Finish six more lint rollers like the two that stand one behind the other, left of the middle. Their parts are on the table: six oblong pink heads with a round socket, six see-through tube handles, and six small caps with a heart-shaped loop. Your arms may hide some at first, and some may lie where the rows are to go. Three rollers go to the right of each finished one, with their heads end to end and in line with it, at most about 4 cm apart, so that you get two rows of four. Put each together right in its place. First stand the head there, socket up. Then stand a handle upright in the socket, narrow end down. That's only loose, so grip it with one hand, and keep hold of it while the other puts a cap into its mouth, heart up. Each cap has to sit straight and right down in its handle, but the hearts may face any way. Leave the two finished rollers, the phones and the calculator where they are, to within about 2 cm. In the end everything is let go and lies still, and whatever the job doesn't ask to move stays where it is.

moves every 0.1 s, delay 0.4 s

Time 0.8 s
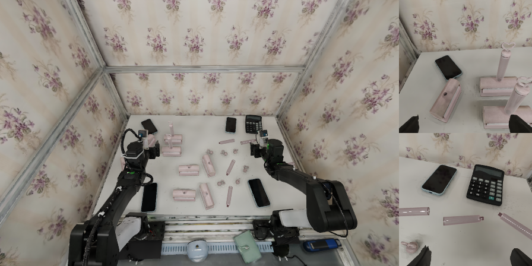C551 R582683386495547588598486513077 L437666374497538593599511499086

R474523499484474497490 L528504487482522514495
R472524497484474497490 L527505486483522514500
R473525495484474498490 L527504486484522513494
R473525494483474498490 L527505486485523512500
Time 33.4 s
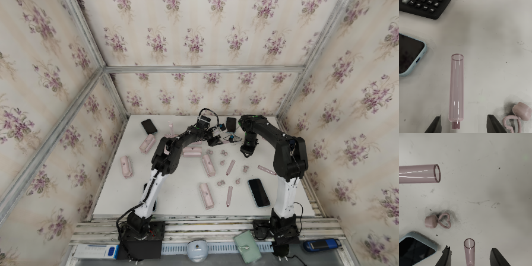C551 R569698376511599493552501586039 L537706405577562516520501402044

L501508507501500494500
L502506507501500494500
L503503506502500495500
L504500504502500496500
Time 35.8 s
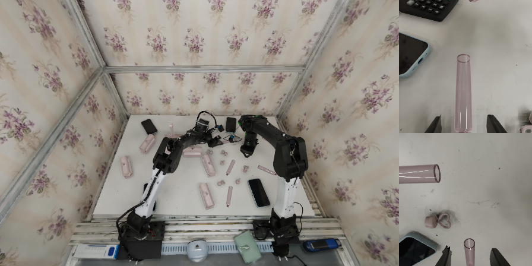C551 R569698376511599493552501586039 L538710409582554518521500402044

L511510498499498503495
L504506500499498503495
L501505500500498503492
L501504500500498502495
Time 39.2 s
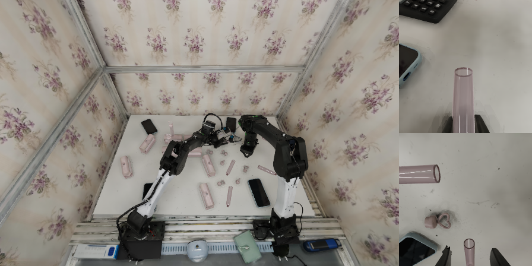C551 R569698376511599493552501586039 L547716410581555518522499402020

L466464504497506498500
L464470496497503501500
L466464491499502502500
L468458487501501502500
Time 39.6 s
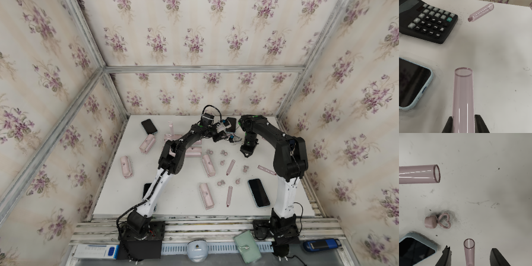C551 R569698376511599493552501586039 L545702413584552513518497402020

L471448481505499500500
L472446475507498500500
L475451474508497500500
L480455477510496499500
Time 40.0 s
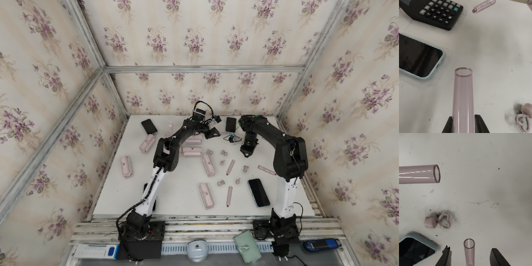C551 R569698376511599493552501586039 L532700413582556510519490402020

L480462476511495500500
L480469475509494500500
R494499502 L479470476509493499500
R489498504501500501500 L479469476509493498500
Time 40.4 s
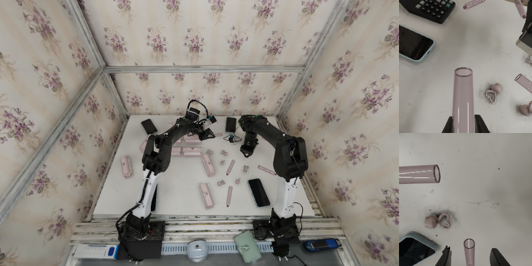C551 R569698376511599493552501586039 L523692403580559510521487403020

R485498505 L479471476509493498500
R478500505501500502500 L475474478509493498500
R472502506500501503500 L472478480509493498500
R469503507500501504500 L469483482508493498500
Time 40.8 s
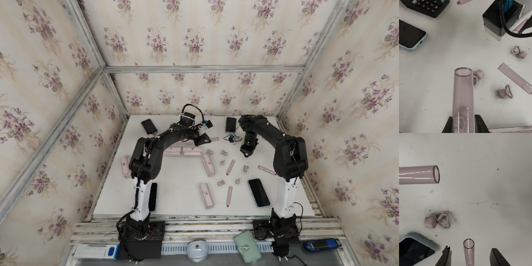C551 R568698377511599494552500586039 L516688391578561514526490404020

R466505508500502505500 L469488483508493498500
R465506507500503505500 L469492483508493498500
R464507508500503505500 L470495482508493498500
R467508506500503505500 L474498481508493497500
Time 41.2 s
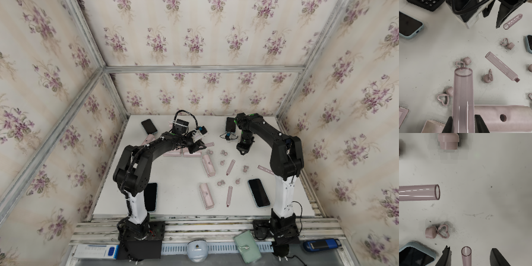C551 R562698381510599497551498586039 L508686379577561520531492405020

R470509505499503505500 L478501480509493497500
R473510504499503504500 L481503481509493497500
R475510504500502504500 L487507482509493498500
R478510502500502504500 L492510485509492498500
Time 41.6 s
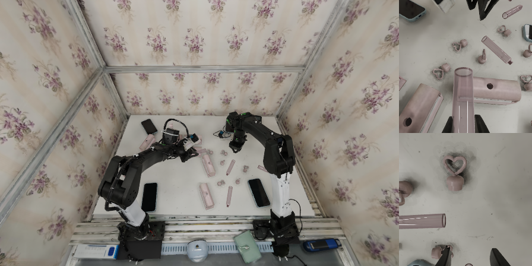C551 R554699385506600499551498586039 L499689371576561525536493407020

R480509501500501504500 L496510488509493498500
R485506502501501504500 L501508494508493497500
R489503502501501503500 L507503500509495497500
R492501501 L509499504509495497500
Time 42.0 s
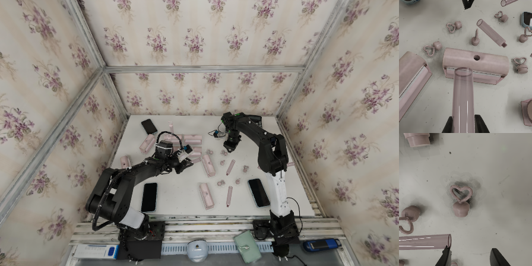C551 R546702387504600499553499585039 L491696358574560531543494410020

R493501499 L508498506509496497500
R493501499 L506498507507496498500
R493501499 L506499507506497499500
R494501499 L506498507505497499500
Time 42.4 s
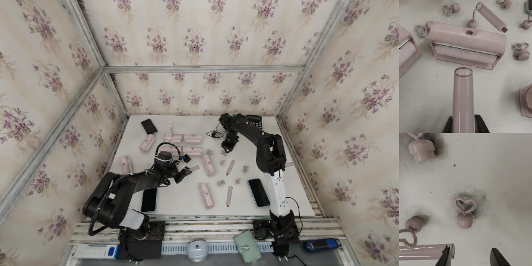C551 R543704388502600500553499585039 L490704352572560535547495412020

R495501499 L507499506505497499500
R498501499 L506501505504497499500
L506502505504498499500
L506500506504498498500
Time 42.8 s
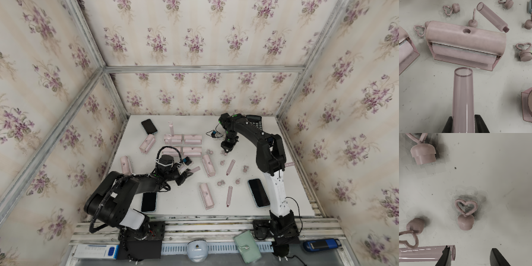C551 R542704388501600500553499585039 L491706351572558539549497413020

L505497507504498498500
L504494507505498498500
L503492507505499499500
L503493507504499499500
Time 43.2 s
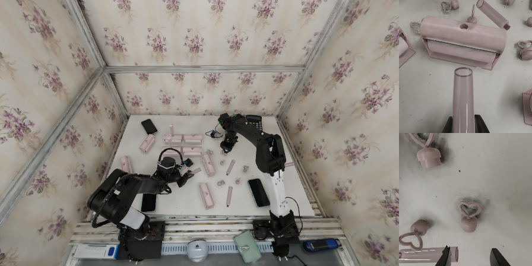C551 R542704387500600500554500584039 L492708350571558540550497414020

L503494506504499499500
L503494506504500499500
L503494505503500499500
L502496504
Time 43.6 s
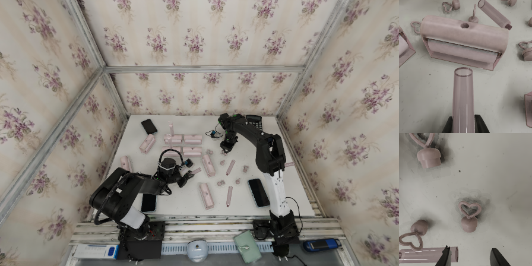C551 R542704387500600500554500584039 L492709350571558541551498414020

L502497503
L502498503
L502498503
L501497503
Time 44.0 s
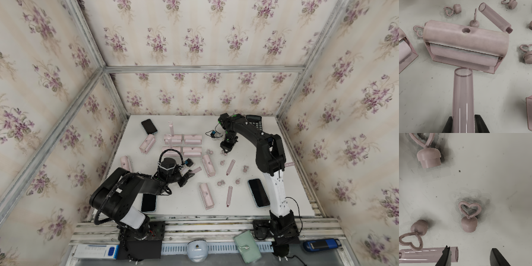C551 R542704387500600500554500584039 L493708351571556542552499414020

L501497503
L501497502
L500498501
hold
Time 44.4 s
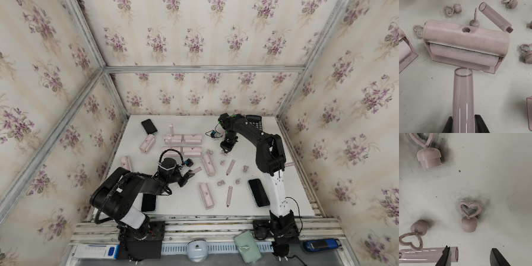C551 R542704387500600499554500584039 L493708351571556542552499414020

hold
R500509501 L500507500
R500518502 L500514500
R500526502 L500521500
R499529503 L500523498
R499524504 L499518497
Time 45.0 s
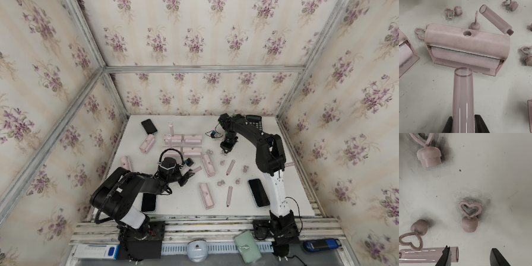C551 R542704387501600499554500584039 L493707352571556543552500414020

R498517505 L499514496
R498508506 L498508496
R499503505 L498505495
R499500504 L498504494
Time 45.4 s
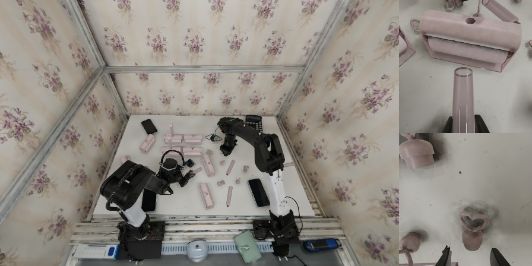C551 R542712386501600498554501584039 L494713353571556542552499414020

R500500502 L497506493
L497507492
R500500501501500500495 L496507492498500501514
R500500501500500500495 L496507493498500501514
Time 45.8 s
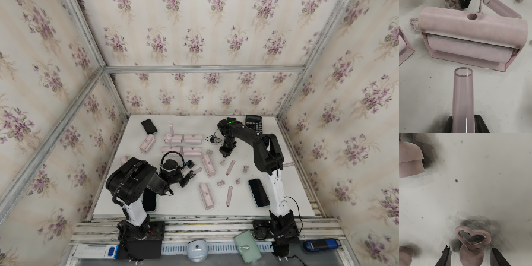C551 R542715387501600499554501584039 L494714354571555543552500414020

R501499501500500500490 L497504496498500501509
R500499501500500500490 L498502499
R500499502501500500490
R500499502501500500490
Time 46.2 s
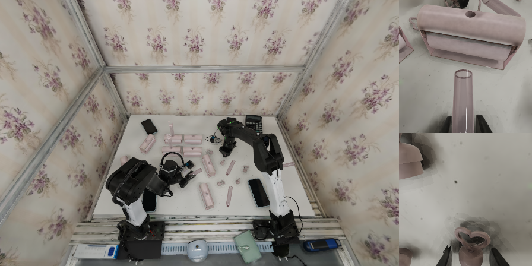C551 R542716387501600499554500584036 L494715353571555543552500414028

R500499502501500500490
R500499501500500500490
R500499501500500500495
R500499501500500500495
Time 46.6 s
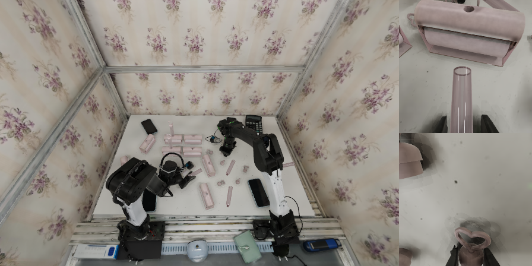C551 R542716387501600499554500584023 L493715352571555543552500414033

R500499501501500500495 L490492493
R500499502501500500505 L479483487
L477481485
R501499501 L475479483499499500500
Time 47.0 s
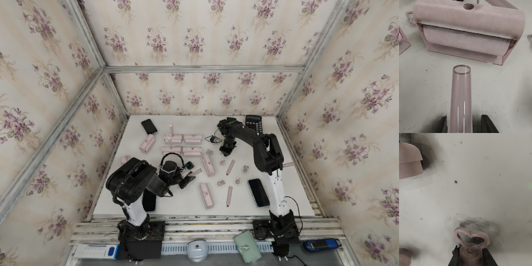C551 R542716387501600499554500584021 L493716352571556543552500414033

R503499502500501500500 L475482480495498501500
R503499502 L479489481493498502500
R501481501 L476482490492495502509
R500464501 L471478496488492503509
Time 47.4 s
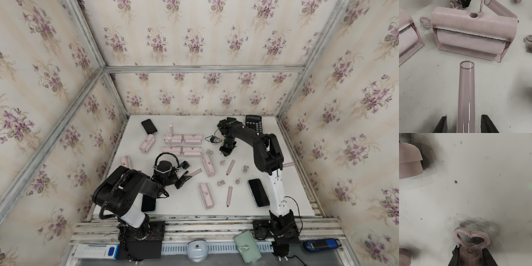C551 R542716387501600499554500584021 L488710350571554545554501416033

R504457500 L466475509490490503512
R509459496499502499500 L467474518493491503507
R514462491498502499500 L469487517492493504500
R526467491499504499500 L469497516492494504507
